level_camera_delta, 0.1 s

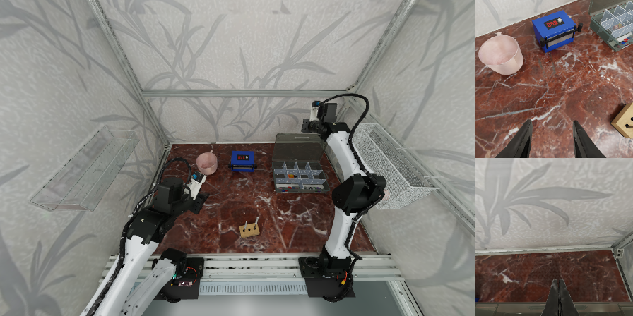R 364 510 647, 3 55 84, 100 0 -4, 0. L -147 573 283, 39 64 66, 86 1 -51, 40. Camera 798, -1 77 63, 100 1 0

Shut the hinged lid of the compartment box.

R499507503499500500500 L500500500500500500501
